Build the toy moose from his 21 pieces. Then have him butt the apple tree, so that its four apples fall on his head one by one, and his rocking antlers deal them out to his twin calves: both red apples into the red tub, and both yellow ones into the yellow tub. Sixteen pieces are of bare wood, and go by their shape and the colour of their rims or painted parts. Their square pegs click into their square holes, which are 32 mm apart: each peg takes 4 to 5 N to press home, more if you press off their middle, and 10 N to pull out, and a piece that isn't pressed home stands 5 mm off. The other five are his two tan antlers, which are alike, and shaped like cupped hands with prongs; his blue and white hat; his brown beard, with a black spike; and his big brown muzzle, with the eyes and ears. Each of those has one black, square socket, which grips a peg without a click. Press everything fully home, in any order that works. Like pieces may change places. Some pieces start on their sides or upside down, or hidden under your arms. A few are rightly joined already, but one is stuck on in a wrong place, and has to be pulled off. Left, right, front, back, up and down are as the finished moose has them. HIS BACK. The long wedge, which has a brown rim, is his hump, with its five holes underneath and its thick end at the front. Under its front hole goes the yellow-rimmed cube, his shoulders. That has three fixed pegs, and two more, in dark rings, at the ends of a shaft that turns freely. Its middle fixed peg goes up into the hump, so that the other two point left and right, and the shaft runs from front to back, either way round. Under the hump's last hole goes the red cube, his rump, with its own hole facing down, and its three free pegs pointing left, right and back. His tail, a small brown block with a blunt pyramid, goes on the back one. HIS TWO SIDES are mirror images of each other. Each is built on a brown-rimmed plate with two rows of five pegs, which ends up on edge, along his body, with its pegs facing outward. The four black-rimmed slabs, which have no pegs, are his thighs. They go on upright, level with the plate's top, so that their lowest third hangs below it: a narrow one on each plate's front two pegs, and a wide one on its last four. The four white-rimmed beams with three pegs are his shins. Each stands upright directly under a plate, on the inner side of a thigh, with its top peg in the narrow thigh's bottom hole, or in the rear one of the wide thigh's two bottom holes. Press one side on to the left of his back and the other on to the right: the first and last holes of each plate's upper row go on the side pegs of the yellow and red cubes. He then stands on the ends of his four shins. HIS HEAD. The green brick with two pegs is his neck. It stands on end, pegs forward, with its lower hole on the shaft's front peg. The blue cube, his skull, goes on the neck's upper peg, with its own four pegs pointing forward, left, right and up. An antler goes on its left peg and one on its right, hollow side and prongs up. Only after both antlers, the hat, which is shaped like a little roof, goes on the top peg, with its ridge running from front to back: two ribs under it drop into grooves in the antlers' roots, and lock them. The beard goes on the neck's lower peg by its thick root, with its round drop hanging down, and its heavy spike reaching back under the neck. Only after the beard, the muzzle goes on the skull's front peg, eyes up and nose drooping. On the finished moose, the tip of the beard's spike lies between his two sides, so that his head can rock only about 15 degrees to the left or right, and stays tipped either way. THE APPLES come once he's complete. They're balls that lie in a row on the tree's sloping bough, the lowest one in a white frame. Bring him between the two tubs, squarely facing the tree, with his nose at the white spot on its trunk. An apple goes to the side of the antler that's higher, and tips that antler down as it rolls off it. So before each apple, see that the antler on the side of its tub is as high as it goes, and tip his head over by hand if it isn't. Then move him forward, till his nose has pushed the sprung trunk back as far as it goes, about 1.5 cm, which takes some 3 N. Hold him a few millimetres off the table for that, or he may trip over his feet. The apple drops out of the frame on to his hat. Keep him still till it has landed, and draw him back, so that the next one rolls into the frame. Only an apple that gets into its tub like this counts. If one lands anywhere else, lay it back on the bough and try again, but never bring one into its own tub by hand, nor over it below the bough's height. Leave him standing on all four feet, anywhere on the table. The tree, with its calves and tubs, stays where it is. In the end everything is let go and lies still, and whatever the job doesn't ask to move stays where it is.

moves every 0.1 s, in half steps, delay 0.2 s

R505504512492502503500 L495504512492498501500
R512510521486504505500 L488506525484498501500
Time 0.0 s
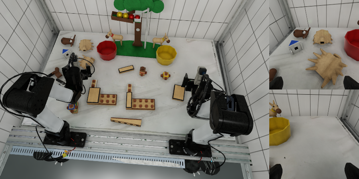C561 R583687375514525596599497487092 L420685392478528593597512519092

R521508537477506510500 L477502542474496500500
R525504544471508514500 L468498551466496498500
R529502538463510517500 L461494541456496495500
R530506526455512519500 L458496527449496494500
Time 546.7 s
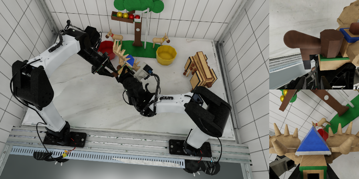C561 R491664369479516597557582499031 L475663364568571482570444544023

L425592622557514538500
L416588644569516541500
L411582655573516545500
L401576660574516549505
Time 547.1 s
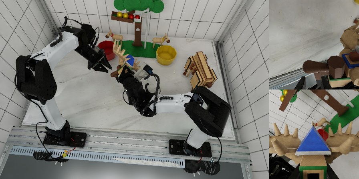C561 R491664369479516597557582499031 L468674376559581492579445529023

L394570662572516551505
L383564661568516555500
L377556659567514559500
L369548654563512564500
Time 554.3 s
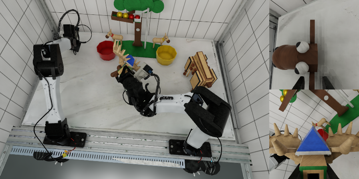C561 R491664369480516597557582499031 L395708449467573560589545494028

L494500498498502500500
L494500498
L496500498
hold
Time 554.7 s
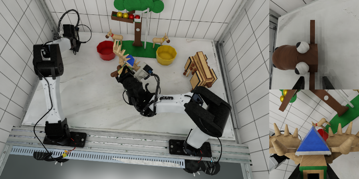C561 R491664369480516597557582499031 L394708449468573560589545494028

hold
hold
hold
hold
hold
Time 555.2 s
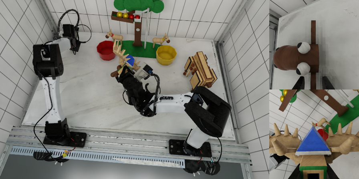C561 R491664369480516597557582499031 L394707449467573561589545493028

hold
hold
L502502500500502500472
L500500500500500500472
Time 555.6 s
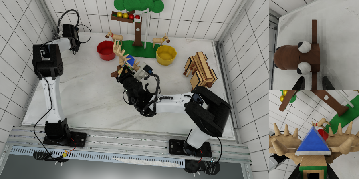C561 R491664369480516597557582499031 L394708449467573560589545493028

L500500500500500500490
L500500500500500500495
L500500500502500500495
L500500500502500500495
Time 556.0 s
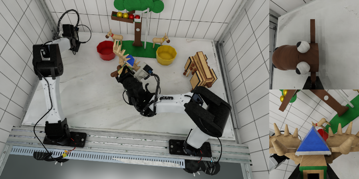C561 R491664369480516597557582499031 L394708449468573560589545492006

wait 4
R519494517500506500490 L500474500
R541490533500512500490 L498450500
R574482557500524500490 L517434491498496496495
R598472573500530502490 L535416483495494492495
R616460578502534502490 L575420462493486484495
R626452575504536504490 L610426444492478478495
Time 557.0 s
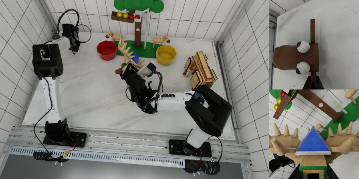C561 R503664379493517598558581490031 L395706446469577556590543492006

R633448564504536504490 L639436424490472477495
R636444556504536504490 L641450405486466477495
R627446543504532504490 L622462383481458481495
R617448534504530504490 L601470366477452486495
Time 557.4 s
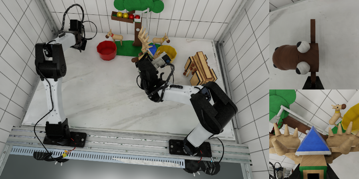C561 R523661390512517598555581479031 L415700440474582551594533496006

R588456520504522504490 L586470355477450492495
R563462511504516504490 L575466348480448497495
R534468502504508504490 L563466341484446503495
R514470497506502504490 L560468337487448509495
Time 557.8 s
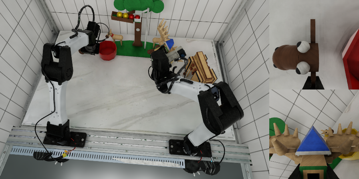C561 R540658396528517595551581470031 L433700422473589537596526509006

R506468496506500504490 L548478332489448515495
R504468496506500506490 L536484331493448521495
R502468496506500506490 L518488328500448528495
R500468496506500506490 L505488327506448534495
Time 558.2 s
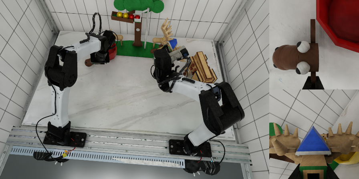C561 R542658396529518594551580469031 L447700400466591524592528525006

R502468496508500505490 L490480334515452539495
R502466496508500505490 L478472341523454540495
R502466496508500505490 L467468372527462538495
R502466496508500505490 L460466397527468536495
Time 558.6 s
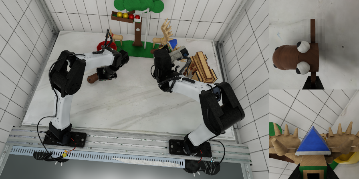C561 R542658396529519594551580469031 L453704374450585517582539542006

R502466496508500505490 L459478439522478528495
R502466496508500505490 L459490465518486523495
R502470498508500503490 L463498483511492519495
R502480500504500504490 L471506490509498515495
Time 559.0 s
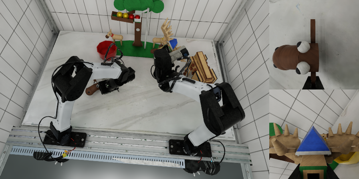C561 R542656395529517594550581470031 L451706361441579517572542556006

R500492500 L475498494505500516495
L479496491503500516495
L481496491501500512495
L481496491499500512495
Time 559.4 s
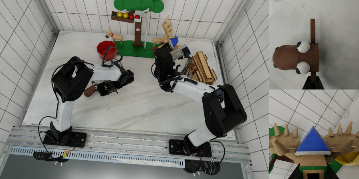C561 R542654395528516595550582471031 L449707362439577519570541558006

L481496491499500512495
L483496489499502512495
L483496489499502512495
L483496489499502512495
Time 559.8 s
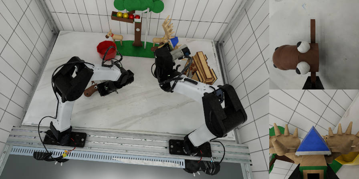C561 R542654395528516594549582471031 L449707362439577519570541558006

L483496491499502512495
L483496491499502512495
L483496491499502512495
L483496489499502512495
L483496489499502512495
L483494491499500512495
L485494491499500512495
L485494491497500510495
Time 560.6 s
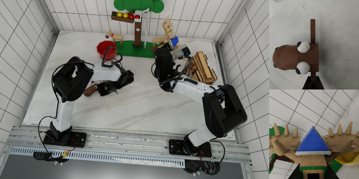C561 R542654395528516594549582471031 L449707362439577520570541558006

L485494489497500510495
L485494489497500510495
L485494489497500510495
L485494489497500510495
L485494489497500510495
L485494489497500510495
L487494489497500510495
L487494489497500508495
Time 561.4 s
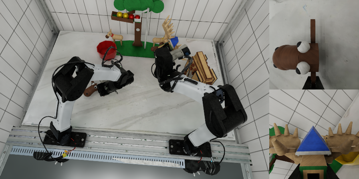C561 R542654395528516594549582471031 L449707362438576520569541559006

L489494491496502506495
L491492493496502506495
L491492493496502506495
L494492494
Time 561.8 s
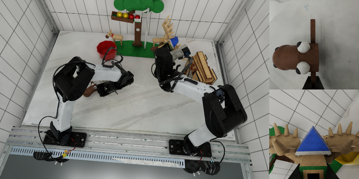C561 R542654395528516594549582471031 L448707361437575519569543559006

L494492494
L494492494
L494492494
L494492494
L496492496
L496492496
L496492496
L496492496
L496492496
L498492498
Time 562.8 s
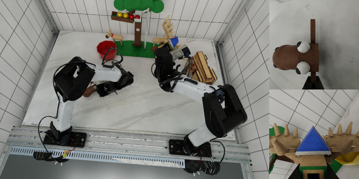C561 R542654395528516595549582471031 L447707361436574519568544559006

L498492498
L498492500
L498494500
L498494500
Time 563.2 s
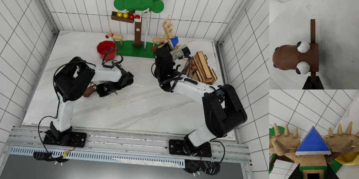C561 R542654395528516595549582471031 L447707361435574519568545558006

L498494500
L498494500
L498494500
L498494500
L498494500
L500494502
L500496502
L500496502
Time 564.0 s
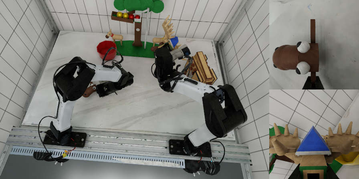C561 R542654395528516595549582471031 L447707360435574518568546558006

L502496504
L502496502
L502496504
L502496504
L502496504
L502500502
L500504502
L500506500
L500510500
L500510500
L500510500
L502508502
L502508502
L502508502
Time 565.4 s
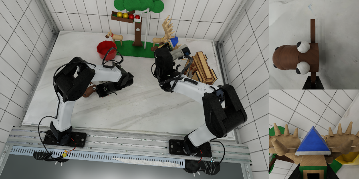C561 R542654395528516595549582471031 L447707360435573518568546558006

L500506502
L500506500
L500506500
L500506500
L500504500
L500504500
L500504502
hold
